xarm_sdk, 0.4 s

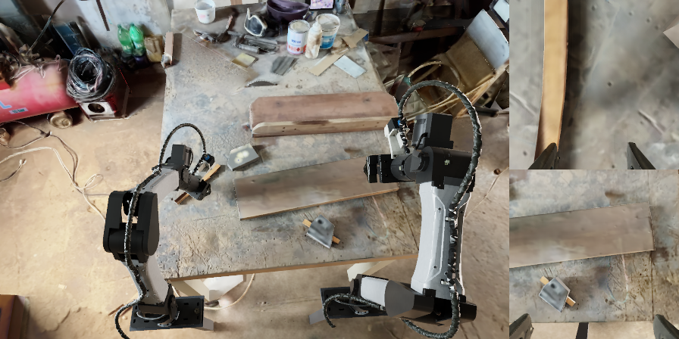R 273 -324 322, 49 0 -87, 1 -100 0, 93. L 394 189 29, 26 -27 -93, -64 -77 5, 54. Camera -87 18 975, 50 -2 -87, -5 -100 -1
right.set_servo_cartesian([273.5, -323.8, 322.5, 179.8, -29.2, 0.7])
right.set_gripper_position(850)
left.set_servo_cartesian([394.4, 188.6, 29.4, 177.0, -21.8, -38.6])
left.set_gripper_position(489)

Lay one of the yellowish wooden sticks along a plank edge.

right.set_servo_cartesian([273.4, -323.8, 322.6, 179.8, -29.2, 0.7])
left.set_servo_cartesian([414.8, 190.3, 46.8, 179.8, -25.6, -39.7])
left.set_gripper_position(491)
